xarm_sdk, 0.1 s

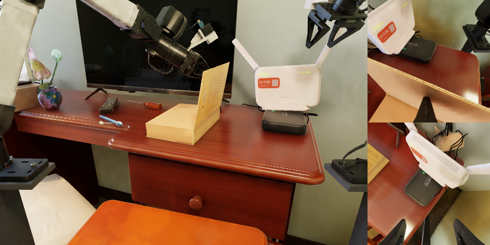R 245 -348 258, 52 14 -85, 28 -96 1, 65. L 275 -68 169, -3 -86 -52, -100 2 3, 0. Camera -410 -9 273, 94 3 -34, 3 -100 -1
right.set_servo_cartesian([245.4, -347.6, 257.7, 179.4, -32.3, 16.4])
right.set_gripper_position(585)
left.set_servo_cartesian([274.8, -67.8, 169.1, 177.2, -58.8, -88.7])
left.set_gripper_position(0)

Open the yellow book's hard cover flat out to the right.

right.set_servo_cartesian([247.1, -380.5, 278.4, 180.0, -30.3, 11.3])
right.set_gripper_position(659)
left.set_servo_cartesian([269.1, -95.3, 157.7, 178.2, -54.4, -85.7])
